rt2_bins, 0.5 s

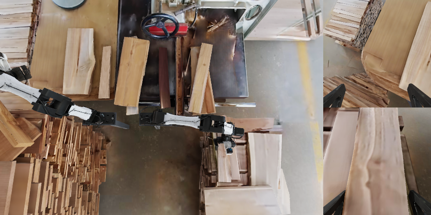R -192 -665 -176, -76 -2 -65, -2 100 0, 94. L 203 526 260, 47 34 -82, 39 -91 -15, 95. Camera -112 -217 1087, 17 0 -98, 1 -100 0

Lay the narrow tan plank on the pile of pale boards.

0 133 127 171 127 123 138 0 128 128 128 128 128 128 0
